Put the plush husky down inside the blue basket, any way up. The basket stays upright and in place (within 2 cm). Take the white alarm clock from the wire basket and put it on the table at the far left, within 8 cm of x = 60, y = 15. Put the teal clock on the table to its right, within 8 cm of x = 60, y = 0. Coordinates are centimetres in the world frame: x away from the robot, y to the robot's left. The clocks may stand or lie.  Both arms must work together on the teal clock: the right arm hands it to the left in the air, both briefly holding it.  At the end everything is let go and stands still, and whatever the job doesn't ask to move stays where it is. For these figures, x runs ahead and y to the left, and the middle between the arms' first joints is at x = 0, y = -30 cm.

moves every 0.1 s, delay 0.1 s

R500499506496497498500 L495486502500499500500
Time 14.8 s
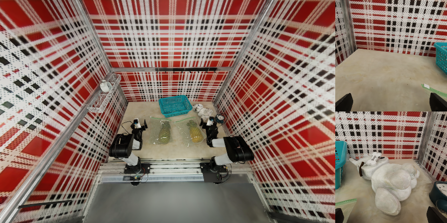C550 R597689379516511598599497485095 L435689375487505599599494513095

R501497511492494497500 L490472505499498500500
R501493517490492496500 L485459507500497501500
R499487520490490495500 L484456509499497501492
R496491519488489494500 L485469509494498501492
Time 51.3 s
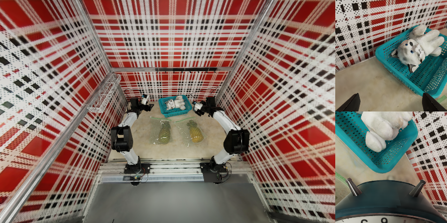C550 R573672401474564572548444568088 L461666409553537576583494445077

R467473505518483496490 L522488489497512501500
R461471506519481496490 L525488490497514501500
R459473507521480496490 L526494489495515501500
R467476506518484497490 L521498491495512501500
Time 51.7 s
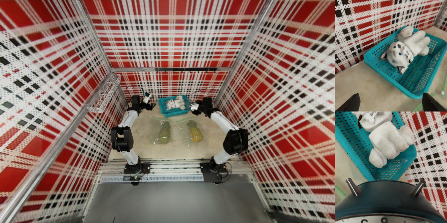C550 R563669402465558574535434567088 L467661407560539570577494437077

R460480506518482496490 L524498489494513501505
R458481508519481496490 L526497488493515501505
R464485508517484497490 L522497490495513500500
R460487507517483497490 L524496488495514500500
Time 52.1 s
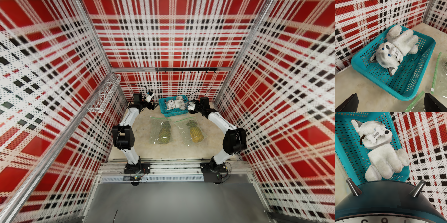C550 R552666403456550575522425562088 L474658407567542562570493429082

R458486507519482496490 L525497486493514501500
R464485507517484497490 L521497489494512501500
R459485507519483497490 L524496487494513500500
R456482507521482497490 L525497485493515500500
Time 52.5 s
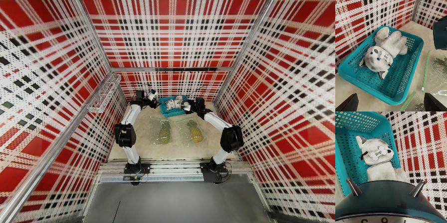C550 R542667404447544573510418557088 L481655405572544553562492422082

R462480507520484498490 L521498488494513500500
R458479506521483499490 L523497487494514500505
R456474508524482500490 L524497484493514501505
R462472508522485501490 L521497486494513500500
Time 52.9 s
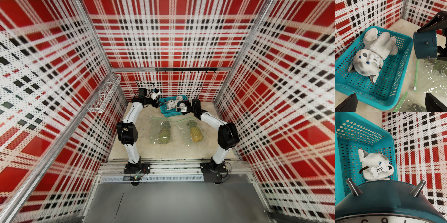C550 R532670405439539569499413548088 L487653404577546544554491416085

R459470507523484501490 L514501486494509500500
R461469506523484501490 L506505487494506499500
R461467507523485501490 L502505491495504499500
R470470505519488501490 L502503493497504499500
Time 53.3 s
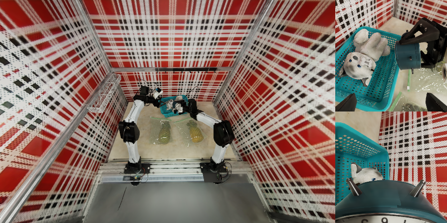C550 R521670407431531565492407536088 L491652402579548538548489413086

R474472503517489501490 L502502495497503499500
R477473503516490502490 L502501495498503498500
R478474504516491502490 L501501496498503498500
R478476503515491502490 L501501497
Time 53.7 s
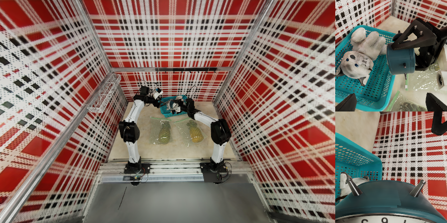C550 R515668408426527561488404527088 L492652401580548535546487412086

R480477502514492502490 L500501498
R482476502513493502490
R483476501513493502490
R483476501513493502490
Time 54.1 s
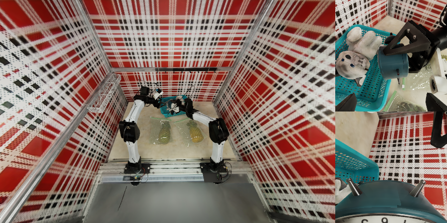C550 R511668409423524559486403522088 L492653400581548533544485412086

R484476501512493502490
R487477501510495503490
R490478501509496503490
R491478501509496503490
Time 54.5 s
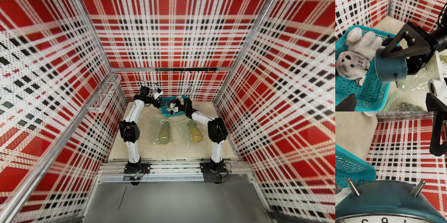C550 R509668409421522557485403518088 L492653400582548533544485411086

R492479501508496503490
R492479501508496503490
R493482500507497502490
R495487500505498501490
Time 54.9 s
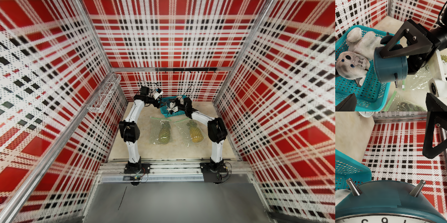C550 R508665409420519556487402514088 L492653400582548533544485411086

R498494500
hold
R501503501
R501503501
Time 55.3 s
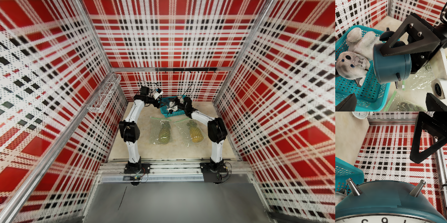C550 R506662409418516556487401510088 L492653400582548533544485411086

R501503501
R501502501
R501502501
R501502501
R501502500
R501502500
R501502500
R501502500 L511508507
L521517512
R501501500 L523522515
R501501500 L527525514
R501501500 L524524513498498501500
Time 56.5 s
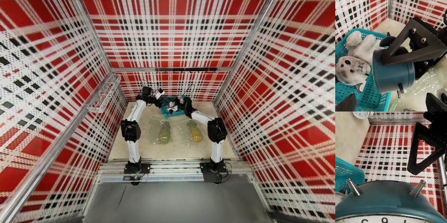C550 R506662409419516556487401510088 L497655403582546533543487411086

L518520511498497501500
L515519510498497501500
L513518508498498502500
L512518507498498502500
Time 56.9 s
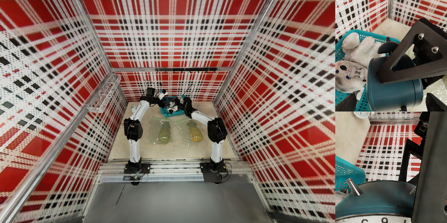C550 R506663409419517556487401510088 L503658406582546534544488411086

L511517506497498502500
L510513506
L509511506
L510509506
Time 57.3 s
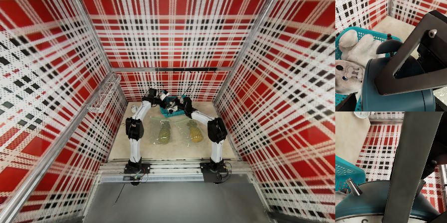C550 R506663409419517556487401510088 L505662407581548533544486411086

L510509506
L508507505
L506506504
L504505503
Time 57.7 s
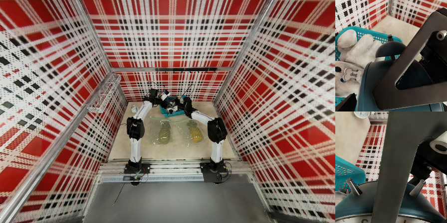C550 R506663409419517556487401510088 L507663408581548533544486411086

L504504502500499500460
L503505502500499500460
L502505503500499501460
R498500498 L500505505501498502460
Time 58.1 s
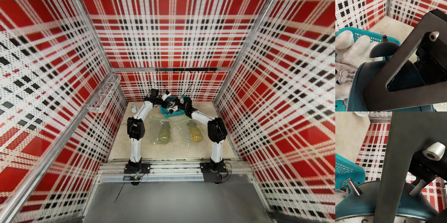C550 R507663410419517557487401510088 L509663407582547532543485411060

R498500497 L499505505501498502460
R498500497 L498505505501498502460
R498500498 L498505505
R498500498 L499505505
R498500498 L499505504
R498500498 L499504504
R498500498 L499504504
R498500498 L498504504
R498500498 L498504504
R498500498 L498504504
R498499498 L499504503
R497499498 L499504503
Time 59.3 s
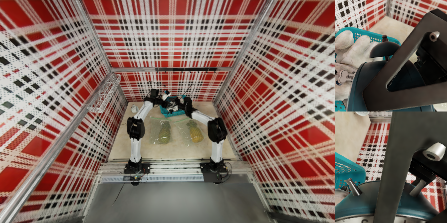C550 R507663410420517557486401510088 L509663407582547532543485411060

R497499497 L499503503
R497499498 L498503503
R497499498 L498503503
R497499497 L499503502
R497498497 L499502502
R497498497 L499502502
R497498497 L499502502
R498498498 L499502502
R497498497 L499502502
R497498497 L499501502
R498498498 L499501502
R498498498 L499501502
R498498498 L499501502
R498498498 L499501502
R498498498500499501514 L499501502
R498498498500499501507 L499501502
R498498498500499501506 L499501502
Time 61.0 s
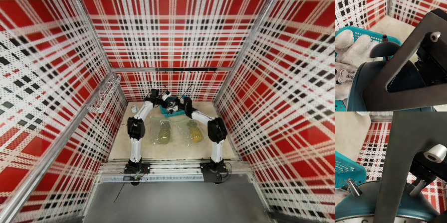C550 R507663409419517556487402511091 L509664408581548534545486412060

R502497502 L501498495498502498490
R505496505504502500500 L503496492497503496490
R506496505504502499500 L503496491496503496490
R515494498504502499500 L503495491496503496490
R525492491504502499500 L503495491497503497490
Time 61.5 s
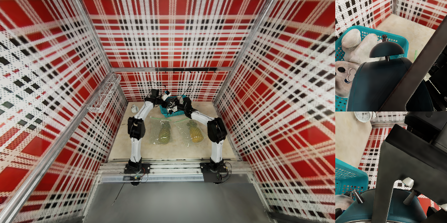C550 R505664408418518554488402513095 L508665410579549537547490412060

R534491485503502499500 L504494491497503497490
R541489486503504498500 L504492492498502497490
R541490491503505498500 L488494497499498499490
R539494496502506497500 L473497501500493499490
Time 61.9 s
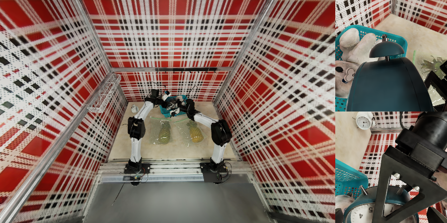C550 R510660400415514551490401510095 L508666410579550536547488413060

R535509499499507496500 L461493505501490499490
R528524504495507494500 L468480504504492498490
R529528504494508493500 L469461504509492497490
R531525503494508493500 L471453503512493497490
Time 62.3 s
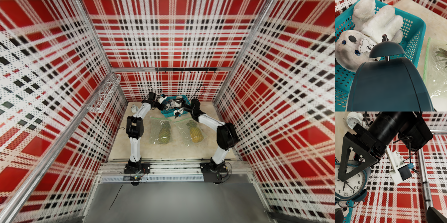C550 R516653396414509550493400505095 L496678413572557540558483420060

R535521500495509493500 L466456502512491497490
R531519503495508494500 L475456501511494497490
R524522507495508494500 L471458503511492497490
R518527511494508493500 L470459505511492497490
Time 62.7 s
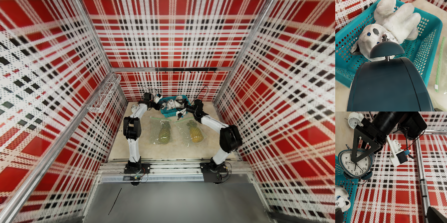C550 R521651393414508550493400503095 L485678416566558548566488426060

R517531512493509493500 L465461504511490498490
R517530513493509493500 L473458503511493497490
R517530513493509493500 L472459504511492498490
R515526512493508494500 L472460505511492498490
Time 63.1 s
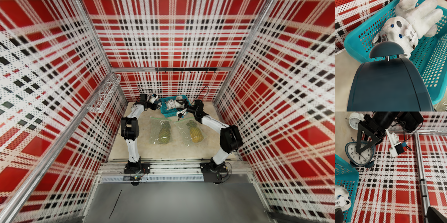C550 R522653393414509551492400504095 L474681418558558556574490433060

R511521510494507495500 L466463506511491499490
R506516506495504497500 L474461505511493498490
R502512503496502498500 L474465506511492498490
R501508502 L476470507511492499490
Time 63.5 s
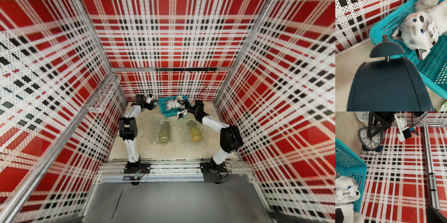C550 R525657395418514555488401508095 L463683421551559563581493442060

R500505501 L472476508510491499490
R499503501 L478471507510493499490
R499502501 L479477510510493498490
R499502501 L482487511510494498490
